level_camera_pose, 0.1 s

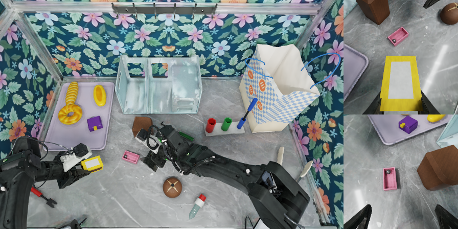R -77 746 304, -66 67 34, 44 -2 90, 92. L -292 711 222, 54 77 32, 51 0 -86, 43. Camera 853, 1 85 53, 100 -1 0
R481687326434567534544498590092 L427678306554577532551500414043

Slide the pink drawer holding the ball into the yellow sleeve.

R473699321433570524534500594092 L427678306554577532551500414032
